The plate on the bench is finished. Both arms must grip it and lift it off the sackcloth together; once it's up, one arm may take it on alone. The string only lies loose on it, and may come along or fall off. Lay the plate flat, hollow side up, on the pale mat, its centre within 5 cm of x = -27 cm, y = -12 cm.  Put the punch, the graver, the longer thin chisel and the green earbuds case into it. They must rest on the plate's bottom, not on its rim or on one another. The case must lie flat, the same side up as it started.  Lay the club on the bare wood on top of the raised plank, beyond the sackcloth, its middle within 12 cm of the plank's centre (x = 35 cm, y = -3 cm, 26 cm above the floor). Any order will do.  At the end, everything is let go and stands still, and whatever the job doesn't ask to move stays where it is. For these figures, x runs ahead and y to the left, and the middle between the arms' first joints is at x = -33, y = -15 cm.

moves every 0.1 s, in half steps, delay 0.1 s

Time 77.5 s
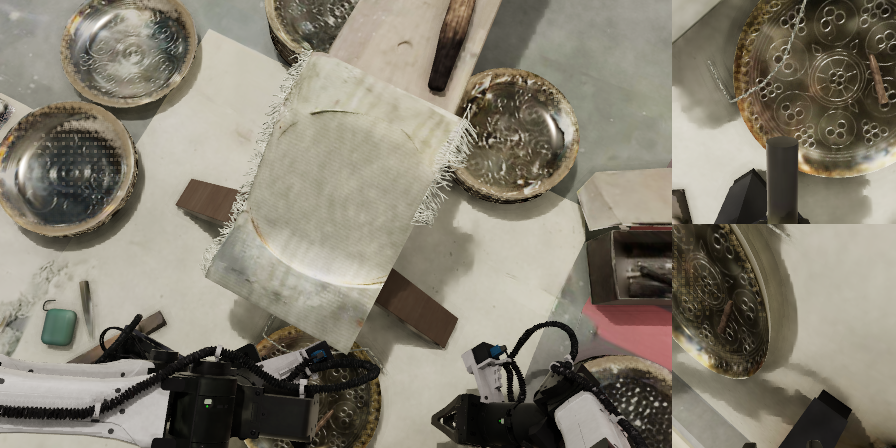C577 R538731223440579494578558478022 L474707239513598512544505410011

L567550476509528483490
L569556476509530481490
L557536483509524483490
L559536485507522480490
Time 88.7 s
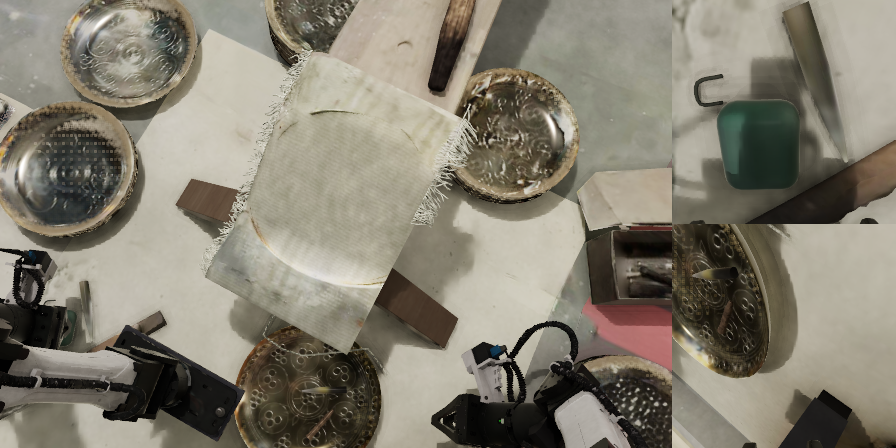C577 R538731223440579494578558478022 L378743259500600505599501489064

L488514503508498498500
L488512503508498498500
L488512501508498498500
L490512499506498498500
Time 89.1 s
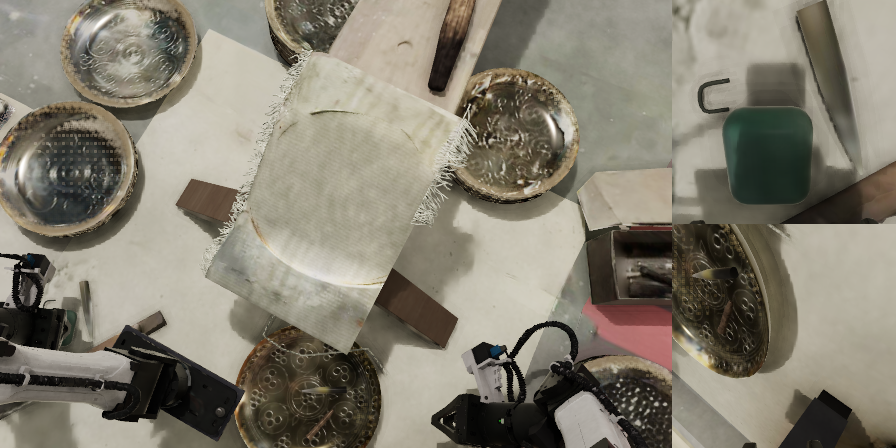C577 R538731223440579494578558478022 L376746259500600507599501490064

L494508500506498498500
hold
hold
hold
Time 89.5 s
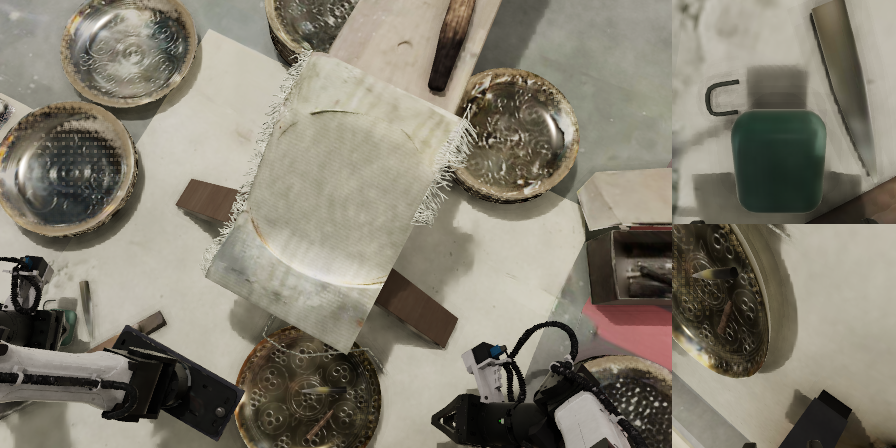C577 R538731223440579494578558478022 L375747259499600509599502490064

L504498500
L504498500
L506498500
L510500499
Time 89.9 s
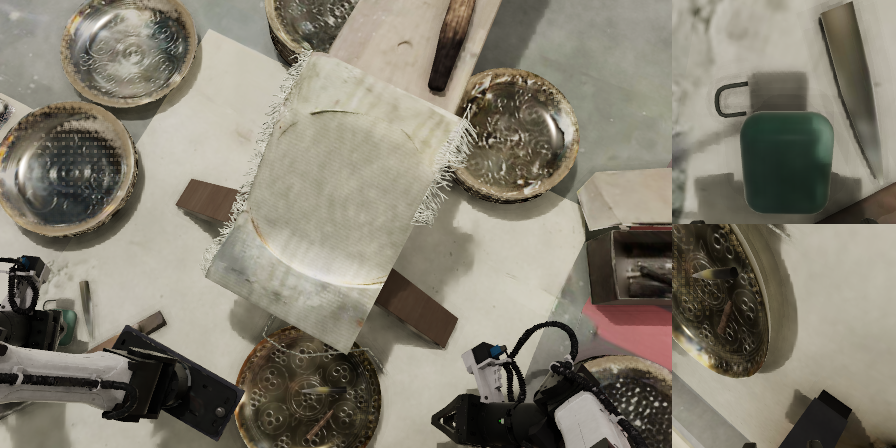C577 R538731223440579494578558478022 L374747259498599511600503491064

L512500497498500494500
L512500497
L508500498
L504500498
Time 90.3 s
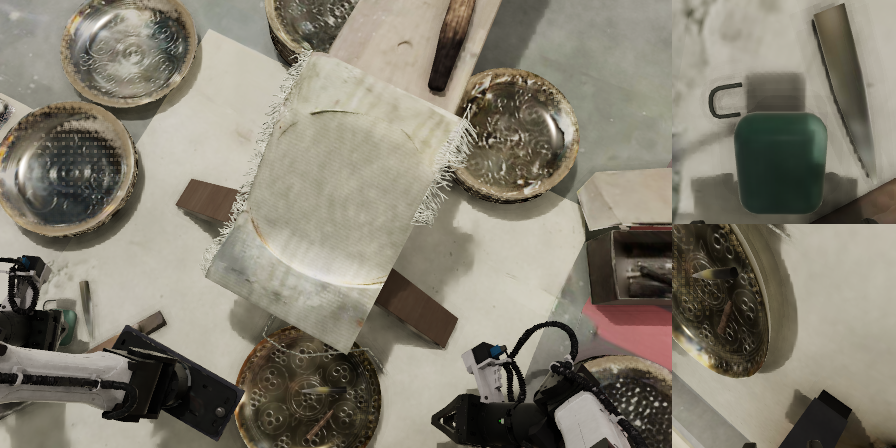C577 R538731223440579494578558478022 L375747259500599510600501491064

hold
hold
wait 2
L494512498
L490524499
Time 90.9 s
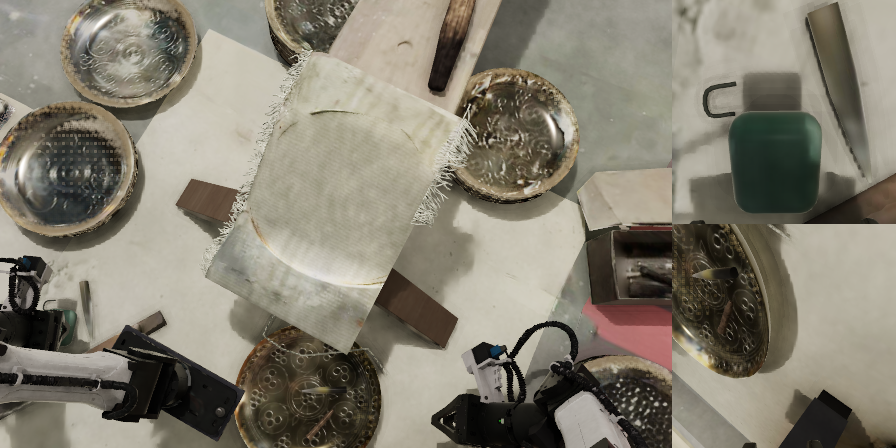C577 R538731223440579494578558478022 L375747259501599510600500491064

L490534499
L488536499
L482526501502500508500
L478518501503500510500
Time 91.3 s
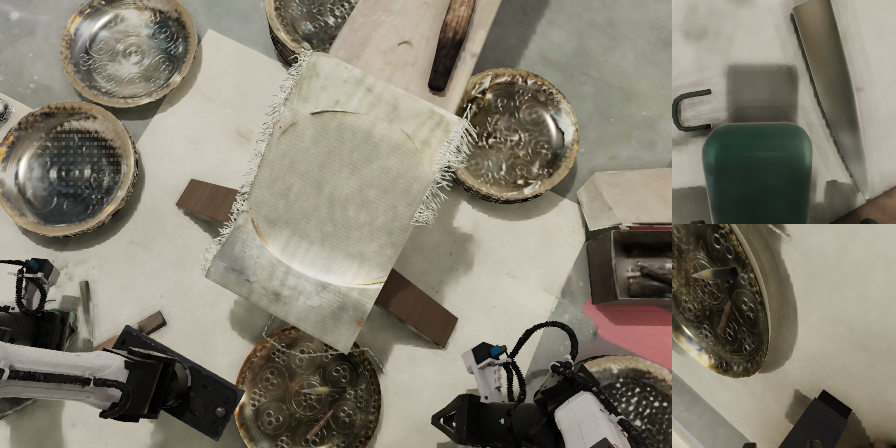C577 R538731223440579494578558478022 L377752259505599509599496491064

L480516501503500510500
L482520501503500510500
L484516501502500508500
L486516501502500508500
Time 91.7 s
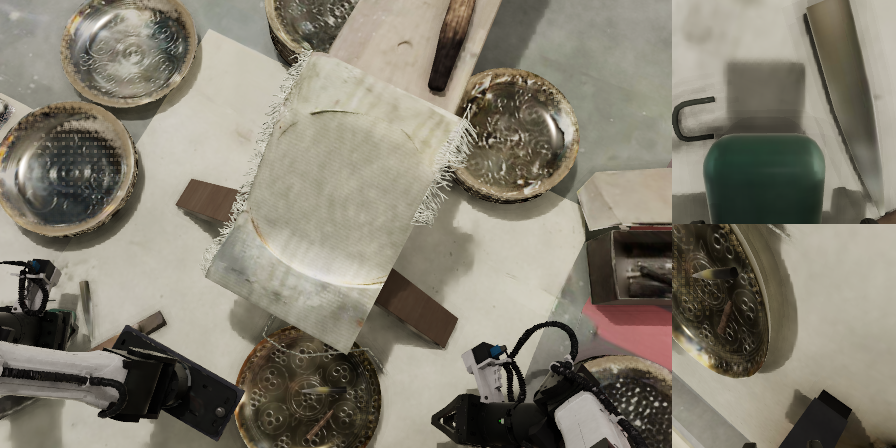C577 R538731223440579494578558478022 L376754259504599510600497491064

L490522501
L494524500
L502528498
L512528495
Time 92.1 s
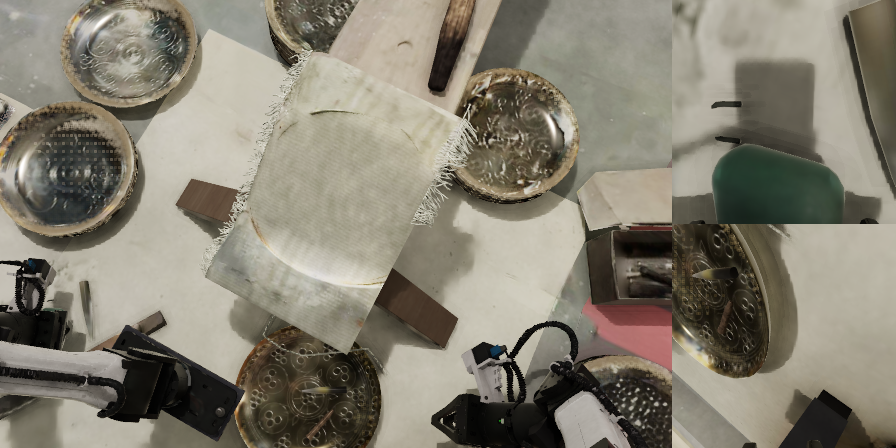C577 R538731223440579494578558478022 L372756260499599511600502491064

L520526495
L524520493498502492500
L526514493498500492500
L518506495500500496460
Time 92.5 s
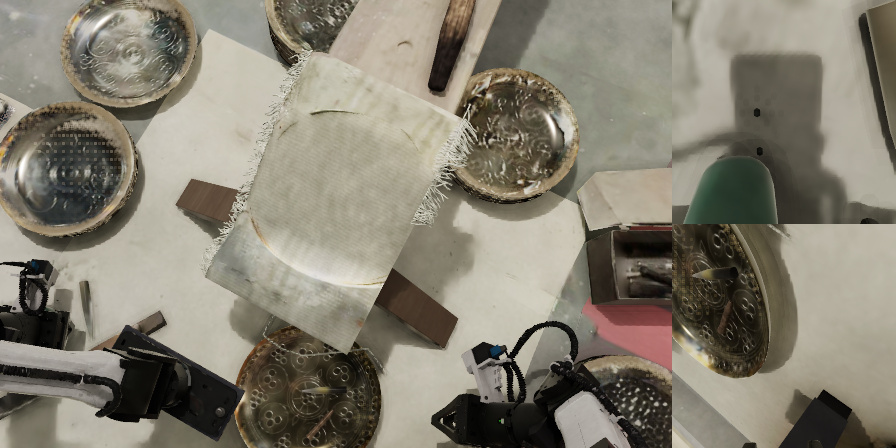C577 R538731223440579494578558478022 L372759260499599511600502491064

L514504495500500496460
L516504495500500496460
L514504495500500496472
L514502495500502498472
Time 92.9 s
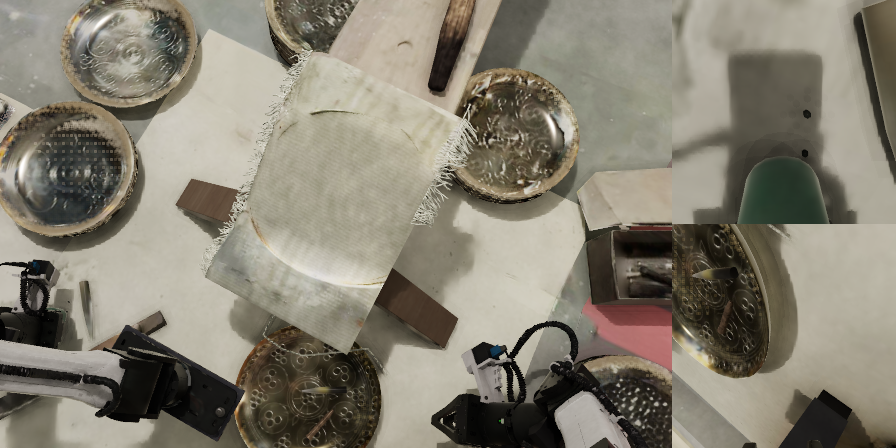C577 R538731223440579494578558478022 L372759259499599510600502491028

L514502495500500498472
L514504495
L510502497
L510502497
L510502497
L510502497
L510502497
L510502497
L510502497
L510502497
L510502497
L510502497
L510502497
L510502497
L496488498
L484476499
L470476500
L454476503
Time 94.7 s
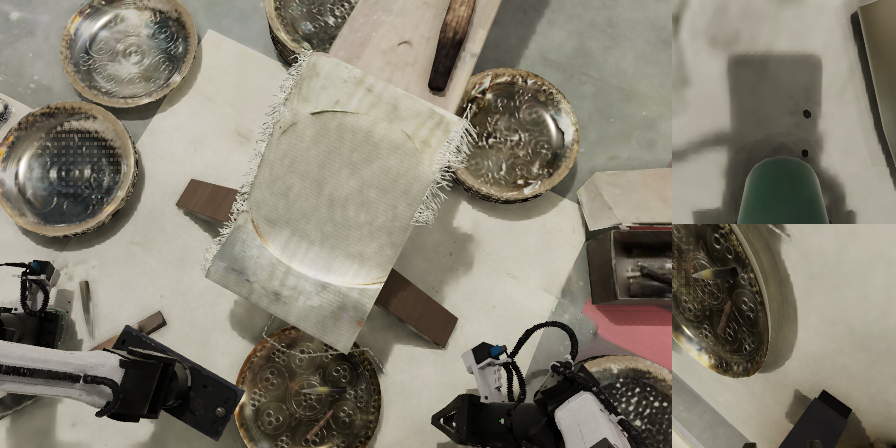C577 R538731223440579494578558478022 L373759259501599510600500491028

L436476510
L440488509
L460500504
L470506502
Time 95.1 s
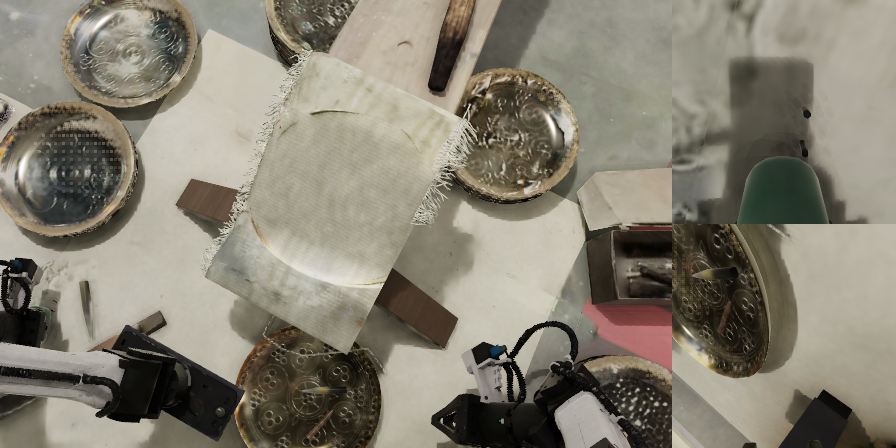C577 R538731223440579494578558478022 L366757260500599510600501491028

L468504504
L466498506
L466502506
L470506506
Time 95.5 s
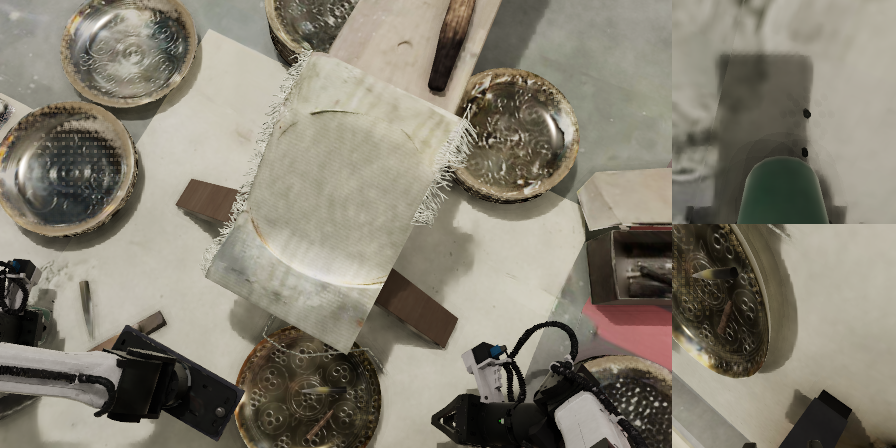C577 R538731223440579494578558478022 L365759260502599510600498491028

L470508504
L470504506
L470504506
L470504506500500506490
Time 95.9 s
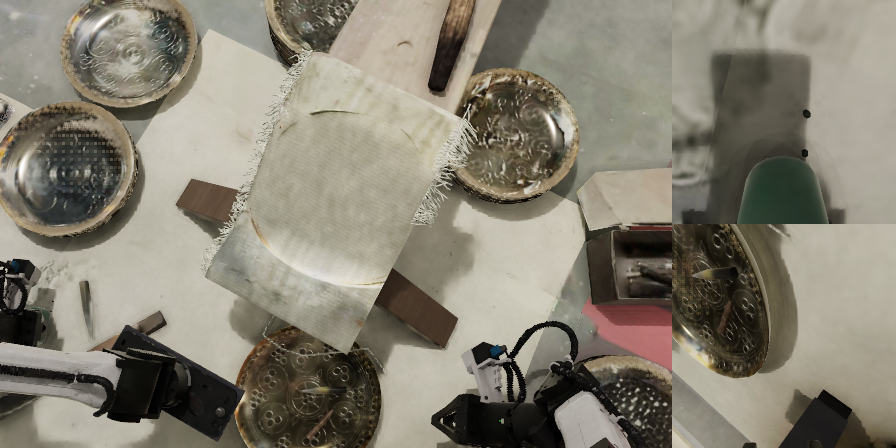C577 R538731223440579494578558478022 L365759260504599510600497491028

L470504506500500508490
L470504506500500508490
L472504504501500510490
L472504506501500510490
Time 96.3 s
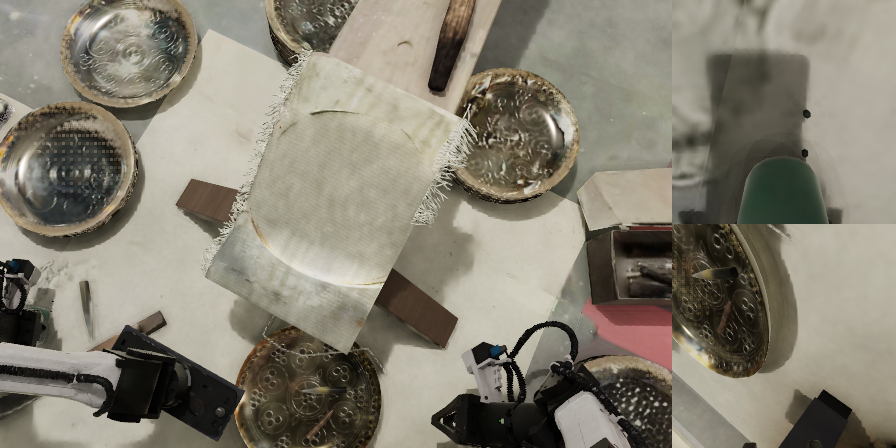C577 R538731223440579494578558478022 L365759260505599510599496491028

L472504506501500510490
L472504504501500510490
L472504504501500510490
L472504506501500510490
L472504506501500510490
L472504504501500510490
L476494503501500510490
L480482503501500510490
L474482509501500510490
L469480516500500508490
L467480516501500510490
L467482514501500510490
L475486511500498508490
L479494511500498506490
L479500511500498506490
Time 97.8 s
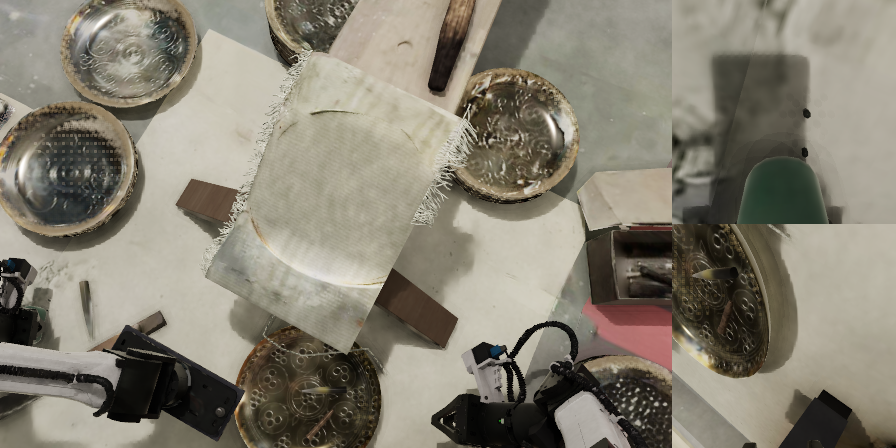C577 R538731223440579494578558478022 L363759260504599510600497491028

L479500511500498506490
L478502509500498506490
L479506511500500508490
L477504511500500508490
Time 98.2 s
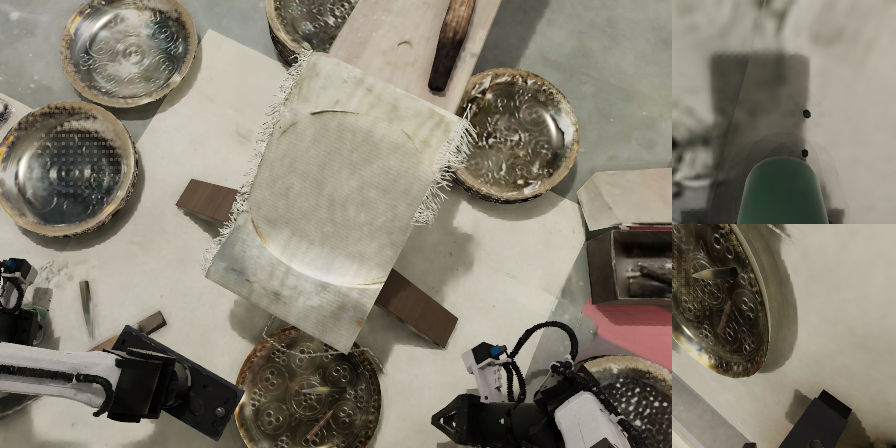C577 R538731223440579494578558478022 L363759260504599510600497491028

L477504511500498508490
L479504511500498508490
L479504511500498508490
L477504511500498508490
L479504511500500508490
L478504509500500508490
L478504509500500508490
L478504509500500508490
L479504511500498508490
L479504511500498508490
L478504509500500508490
L478504509500500508490
L492502504500500504506
L506502498500500500500
L506498498500500500520
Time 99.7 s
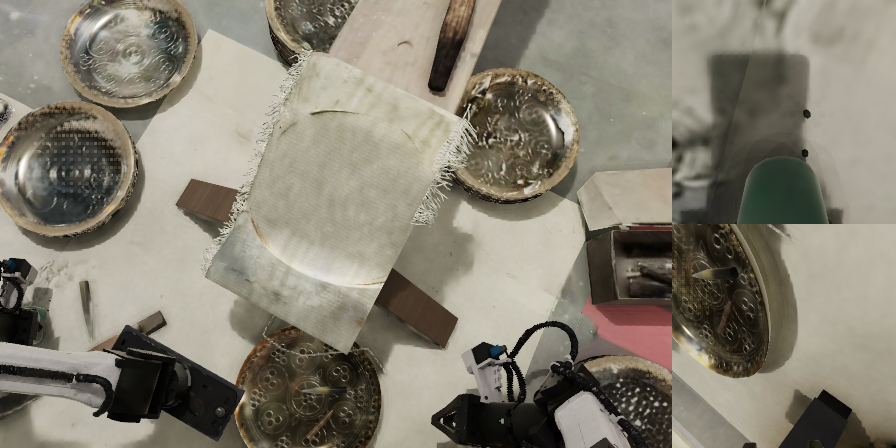C577 R538731223440579494578558478022 L363759260504599510600497491028

L506496500500500500520
L508474500500500502515
L510454499500500504500
L514444499500500506500
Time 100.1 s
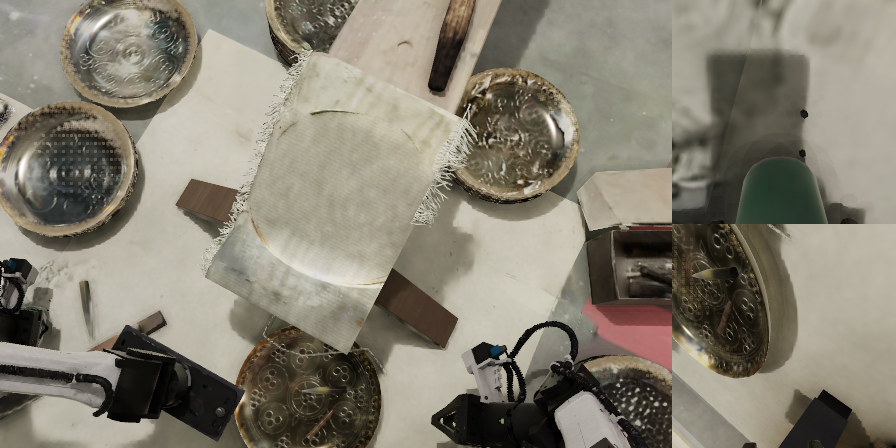C577 R538731223440579494578558478022 L364759260505599510599496491049

L508436502501500510500
L514446501501498510500
L530464498
L540476498
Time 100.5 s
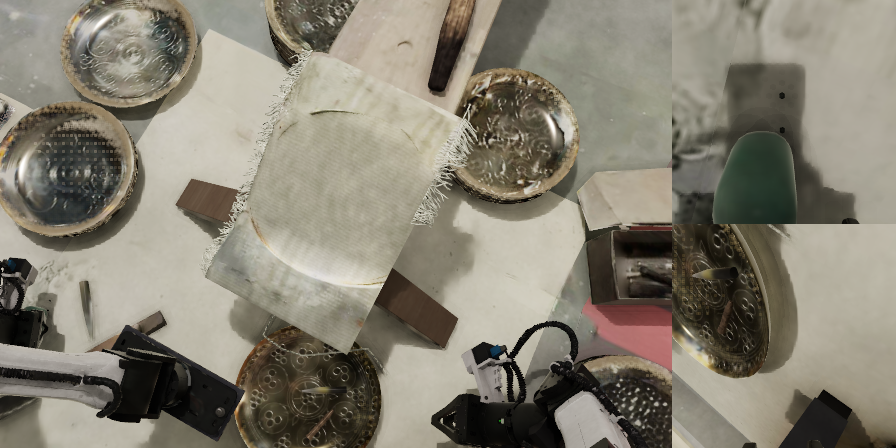C577 R538731223440579494578558478022 L367754259503599510600498491049

L538478500
L528476502500498508500
L520476503501498510500
L510476503501498510500
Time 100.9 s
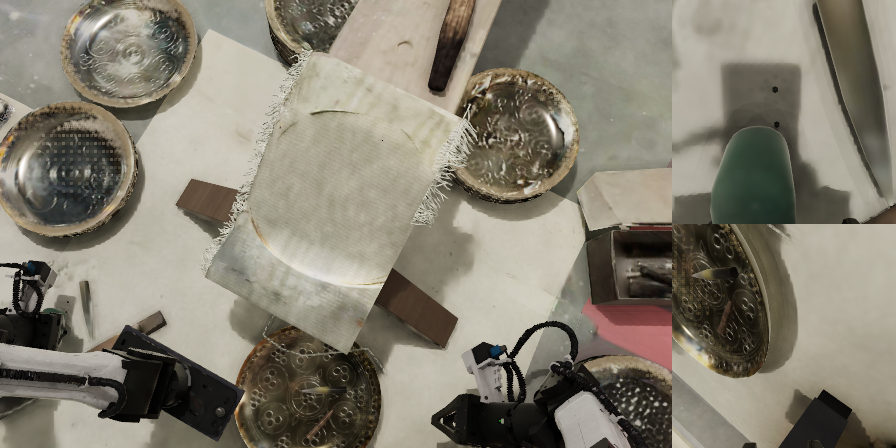C577 R538731223440579494578558478022 L375754258505599509599496490049

L506476504501498510500
L500476504501496510506
L498474504500496508506
L486464507500496508532
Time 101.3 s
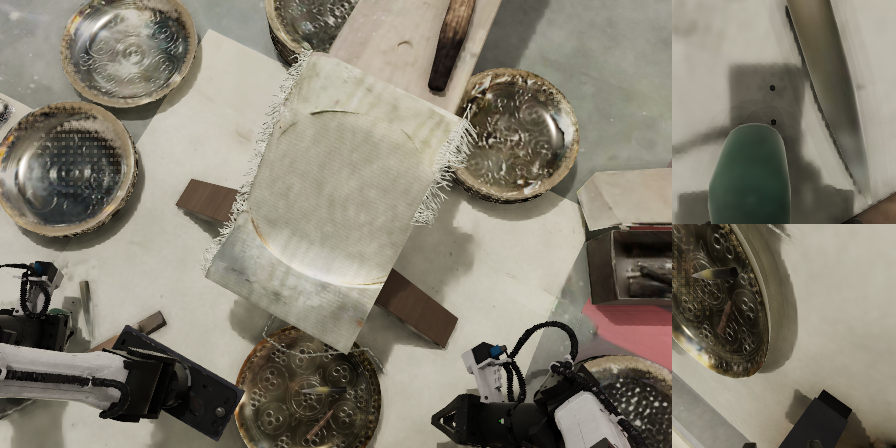C577 R538731223440579494578558478022 L377753258504599510599497490053

L474452507500498508529
L476454507500498508516
L478460507500498506500
L484468505500498506500
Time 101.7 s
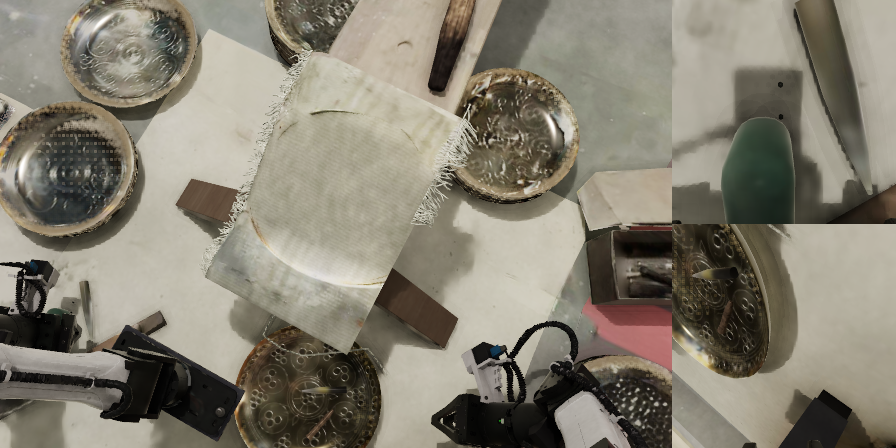C577 R538731223440579494578558478022 L376751258503599510599498490084

L488472505
L486472505500498506500
L486472505500498506500
L486476505500498506500
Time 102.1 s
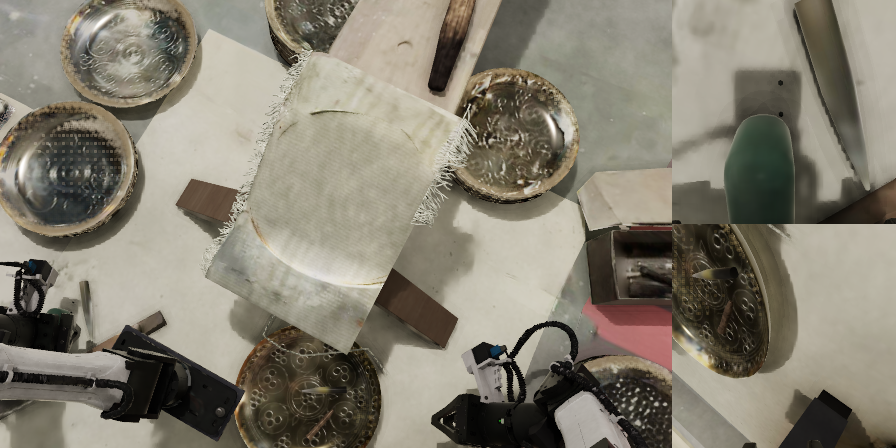C577 R538731223440579494578558478022 L376750258503599510599498490084

L488484503
L496494502
hold
hold
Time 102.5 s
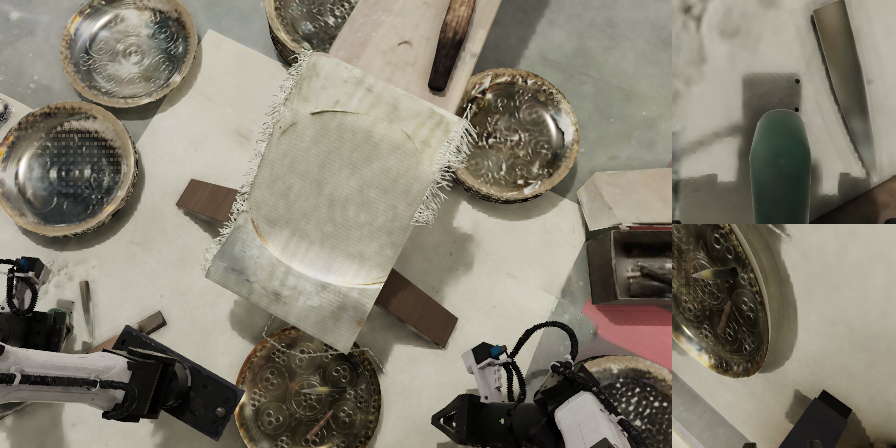C577 R538731223440579494578558478022 L375747259501599511600500491084

hold
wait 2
L498476498498496500506
L496452498496492500506
L494454498492478498500
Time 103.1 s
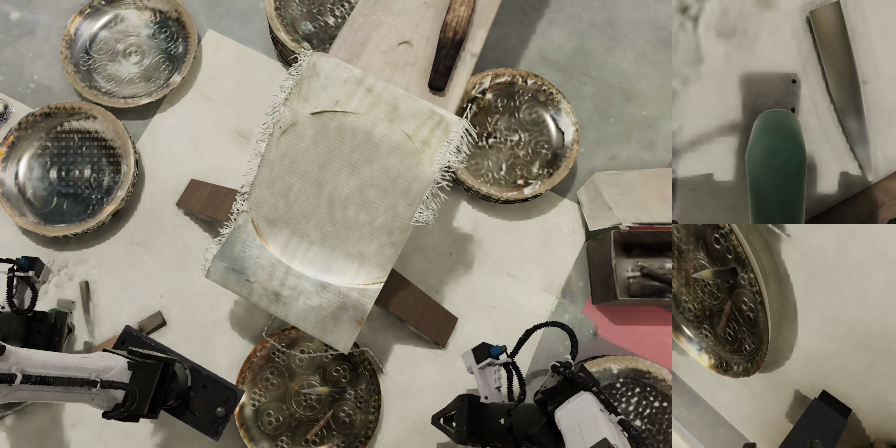C577 R538731223440579494578558478022 L375746259502599510600499492088

L496470500490466495500
L506494496485456487500
L512504493483450483500
L508508492481446483500
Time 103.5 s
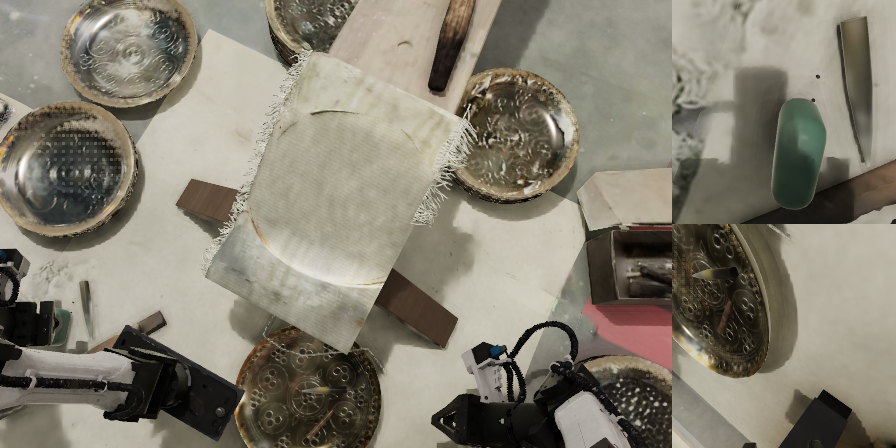C577 R538731223440579494578558478022 L372739260499600507600500506089

L510514491481446481500
L515520489481446481500
L517520489481446481500
L515520489481446481500
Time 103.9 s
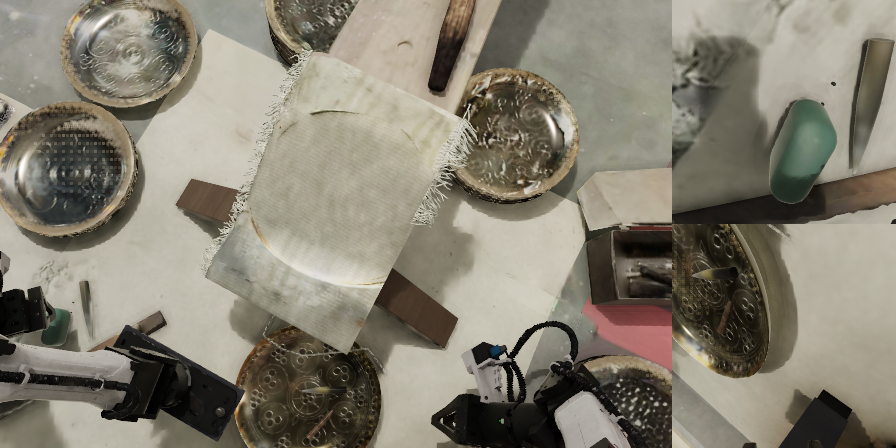C577 R538731223440579494578558478022 L370738261503600501595497531089

L512518491479446481500
L512518491479446481500
L515518489479446481500
L517518489479446479500
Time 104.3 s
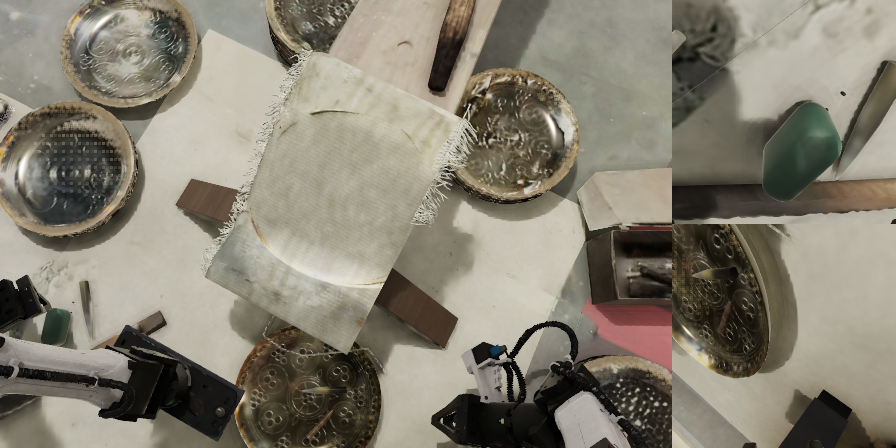C577 R538731223440579494578558478022 L369738261508600496584495554089

L519518487479446479500
L517518489479446479500
L519518489479446479500
L521518489479446479500
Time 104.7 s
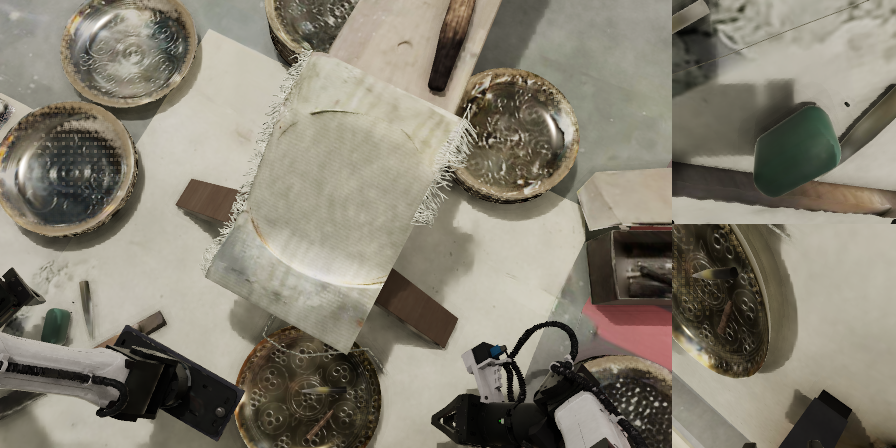C577 R538731223440579494578558478022 L368738262515599492567496574089

L521518489479446477500
L521520489481446477500
L521524489481446475500
L527532488484448473500
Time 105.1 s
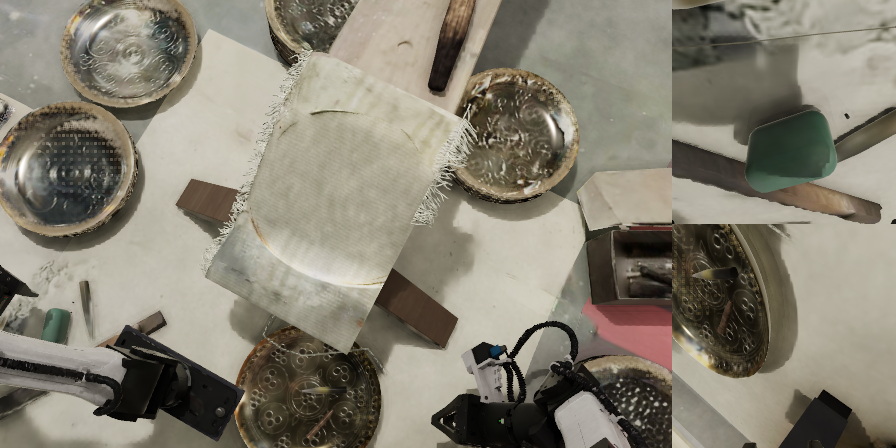C577 R538731223440579494578558478022 L367739262522597489546499589089

L529534488488452473500
L531534488492458472500
L529534490495462474500
L528534492497464474500
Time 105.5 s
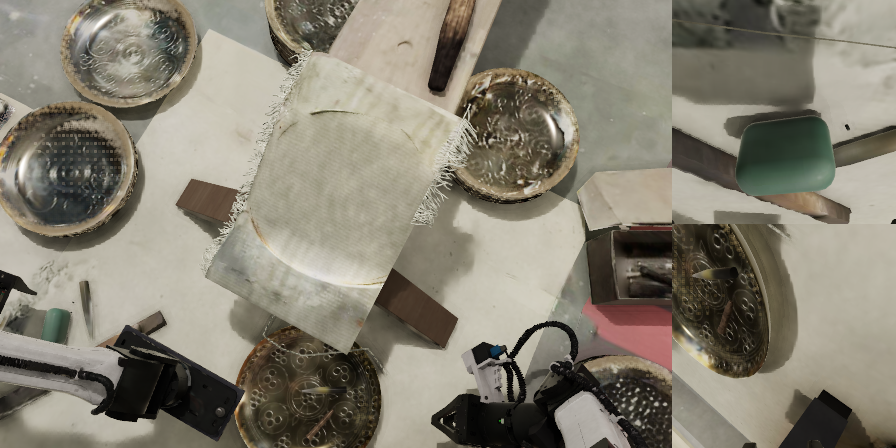C577 R538731223440579494578558478022 L367741262530595489528502596089

L528534494497464474500
L528530494499472476500
L530524494499480480500
L530518494501488482500
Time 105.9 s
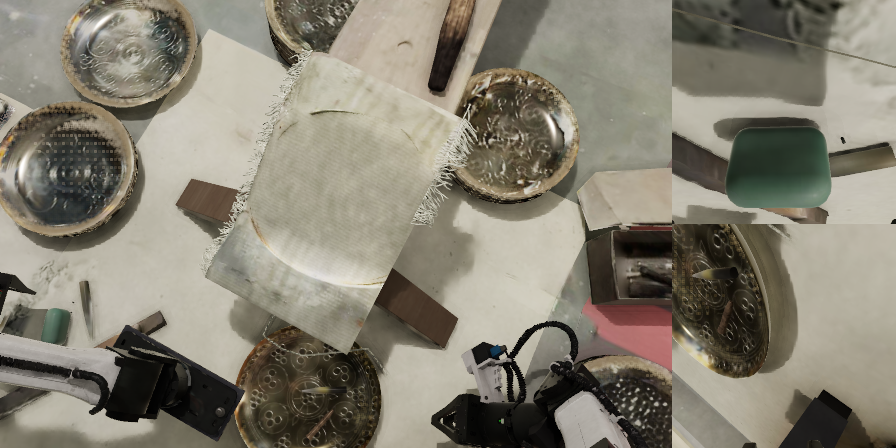C577 R538731223440579494578558478022 L367744262535593492515503599089

L528516492501492484500
L528518492501494484500
L528518492499494484500
L524516493499494486500
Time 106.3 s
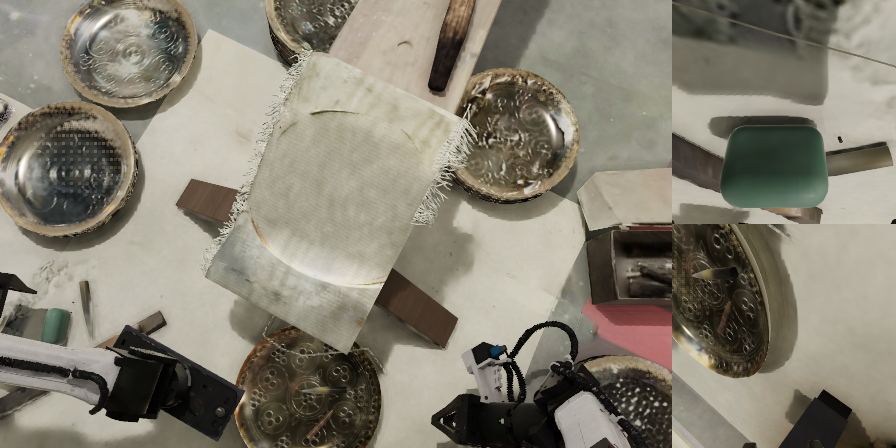C577 R538731223440579494578558478022 L368745262538592493512502599089

L518510495499496490500
L508502498
hold
hold
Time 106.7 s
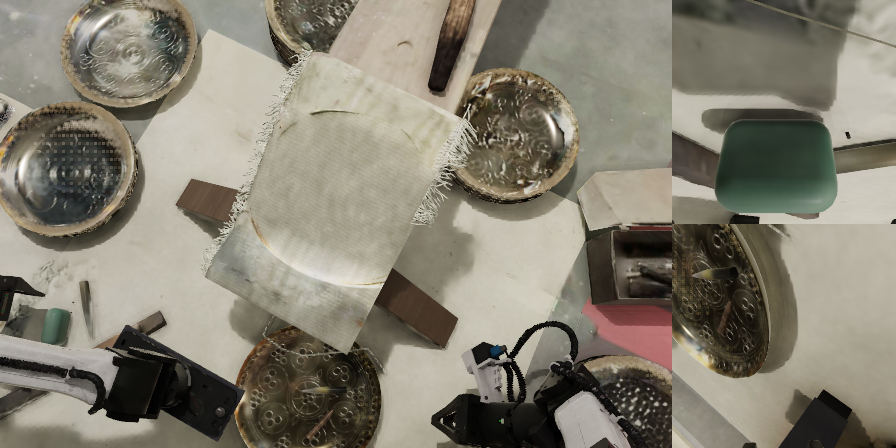C577 R538731223440579494578558478022 L370746261543590494510502599089

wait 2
L502514494
L505526490
L509536489
L514542491
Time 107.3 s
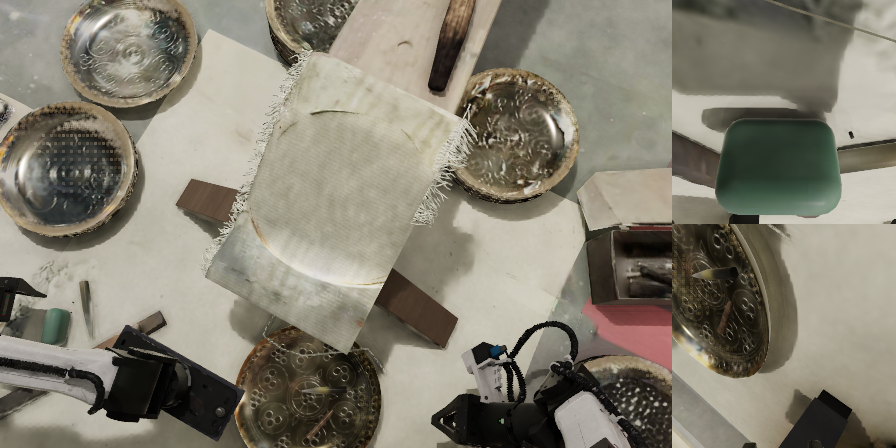C577 R538731223440579494578558478022 L371747260544590494509502600089

L510534495
L510534497
L506532500502504506500
L508530498502504506500
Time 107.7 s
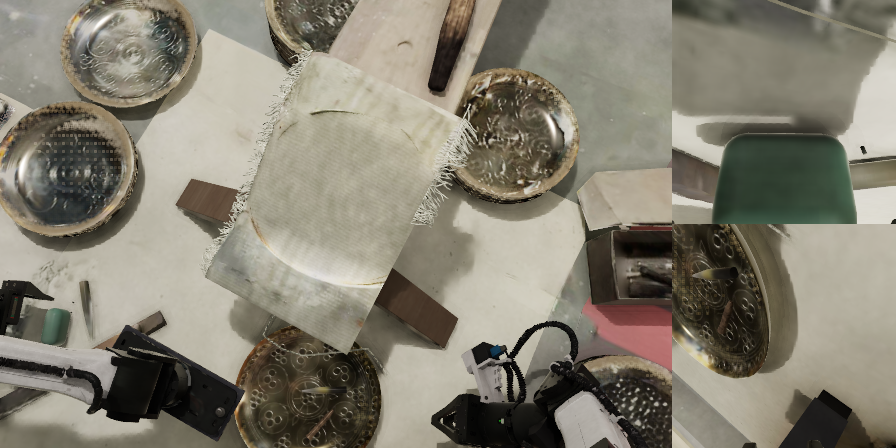C577 R538731223440579494578558478022 L372751260544589494509502600089

L510530497
L510530499
L508528500
L508526500
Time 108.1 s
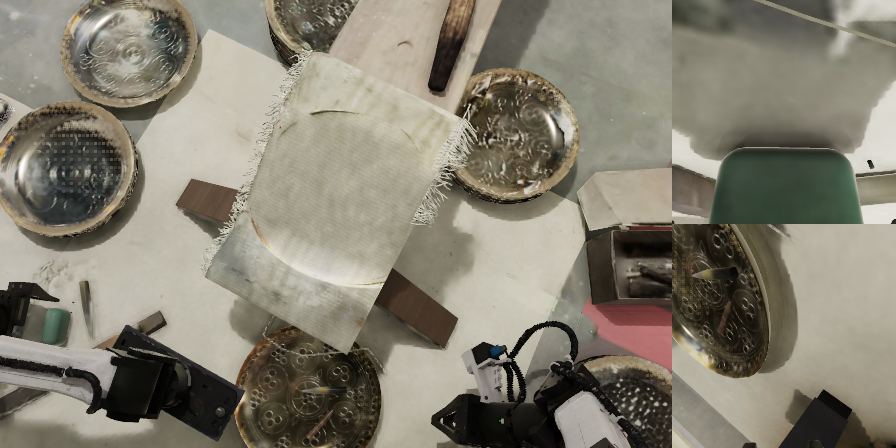C577 R538731223440579494578558478022 L374753259544590494509502600089

L508526500
L506522500
L506518500
L506514502500502502460
